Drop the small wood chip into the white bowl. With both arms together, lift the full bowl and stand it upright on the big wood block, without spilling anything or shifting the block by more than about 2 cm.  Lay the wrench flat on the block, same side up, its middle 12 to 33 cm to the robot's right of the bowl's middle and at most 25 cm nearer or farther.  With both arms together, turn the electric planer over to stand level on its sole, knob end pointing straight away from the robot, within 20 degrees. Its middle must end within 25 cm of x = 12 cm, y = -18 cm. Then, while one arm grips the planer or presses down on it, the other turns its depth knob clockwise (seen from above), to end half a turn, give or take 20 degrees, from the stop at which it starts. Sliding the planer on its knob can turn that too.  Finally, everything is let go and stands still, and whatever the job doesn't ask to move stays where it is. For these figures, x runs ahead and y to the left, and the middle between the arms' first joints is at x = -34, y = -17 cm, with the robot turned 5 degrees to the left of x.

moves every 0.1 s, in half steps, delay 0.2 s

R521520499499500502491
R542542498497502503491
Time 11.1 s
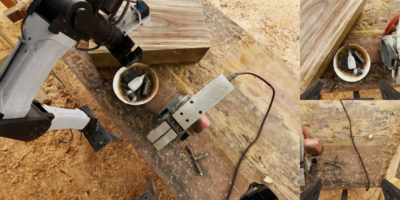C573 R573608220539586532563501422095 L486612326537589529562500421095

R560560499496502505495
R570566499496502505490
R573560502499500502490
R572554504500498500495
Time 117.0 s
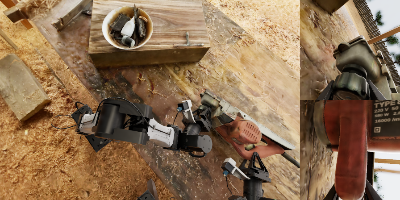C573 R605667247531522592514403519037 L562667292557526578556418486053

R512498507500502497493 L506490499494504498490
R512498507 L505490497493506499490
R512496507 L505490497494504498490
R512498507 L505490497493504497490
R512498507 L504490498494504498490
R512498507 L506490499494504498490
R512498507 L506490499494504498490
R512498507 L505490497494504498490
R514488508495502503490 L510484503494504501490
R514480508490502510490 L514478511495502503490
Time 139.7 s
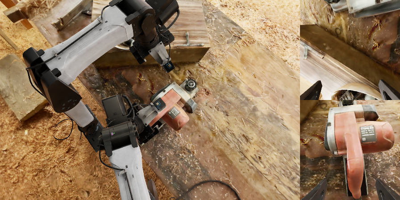C573 R503649278542582538563505422078 L507631338522595524420532449094

R523440468502502488509 L510492478498506493500
R523436472503502490500 L510492478498506493500
R522438476505502491500 L508492483499504494500
R520442478505502491500 L508494483499504494500
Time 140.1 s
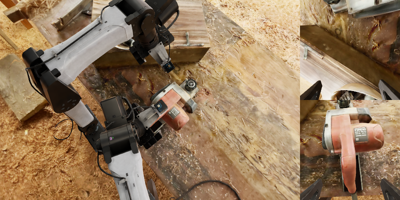C573 R504644274542583537562503422093 L507631337522595524420532449094

R522446476503502490500 L508496486499504494500
R520446478503502490500 L508494486499504494500
R520446478505502491500 L510492488499504494500
R521452481505502491500 L510492488499504494500
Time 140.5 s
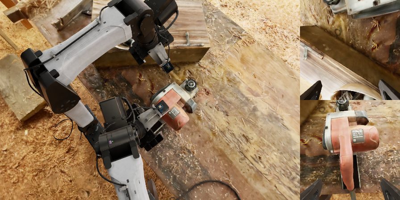C573 R504641273542583537562503422093 L507631337523595523420532449094

R519456482505502491500 L510492488499504494500
R518460487505502491500 L510492488499502494500
R517462488505502491500 L510492488499502494500
R517462488505502491500 L509494489
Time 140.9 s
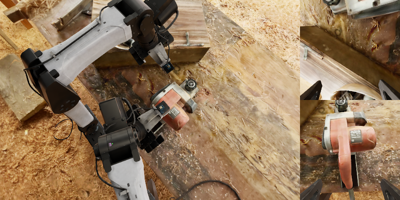C573 R505639272543583537562503422093 L507631336523595523420532449094

R517462488505502491500 L508494491
R517462488505502491500 L508494493
R516462490506502489500 L506494492
R516464490508502491500 L508496493
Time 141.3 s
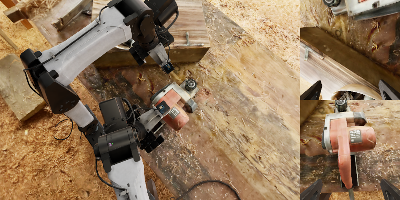C573 R505639272543583536562502422093 L507631336523595523420532449094

R516464490508502491500 L508496493
R516464490505502491500 L508496493
R517464488505502491500 L506494492
R516464490506502492500 L506494492
R516464490506502492500 L505496494
R516464490505502491500 L507496495
R516464490506502492500 L507496495
R516464490506502492500 L505498497
R516464490505502491500 L505498497
R516464490506502492500 L505498497
R516464490506502492500 L505498497
R516464490505502491500 L505498497
R516464490506502492500 L505498497
R516464490506502492500 L503498497
R516464490505502491500
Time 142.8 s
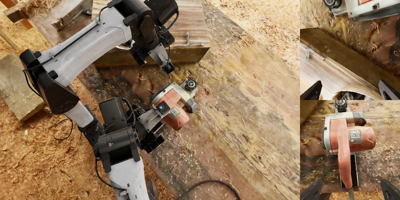C573 R505639272543583536562502422093 L508631335524594522420533450094

R516464490505502491500
R516464490506502492500
R516464490506502492500
R516464490505502491500
R516464490505502491500
R516464490505502491500
R516466490505502491500
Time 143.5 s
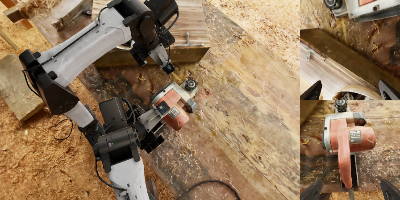C573 R505638272543583536562502422093 L508631335525594522420533449094

R516466490505502491500
R513470490506502492500
R513472490505502494500
R512474492505500494500
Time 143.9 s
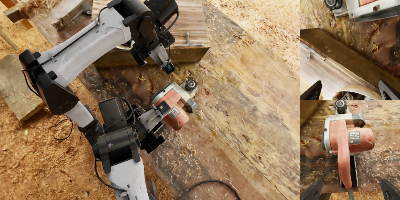C573 R505637271544582536562502422093 L508631335525594523421533449094

R512476492505500494500
R512476492503500493500
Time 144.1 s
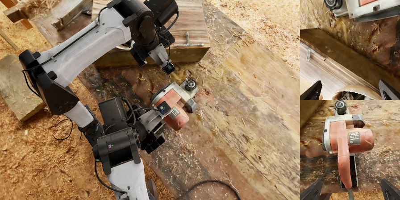C573 R506637271544582537562502421093 L508631335525594523421533449094

done
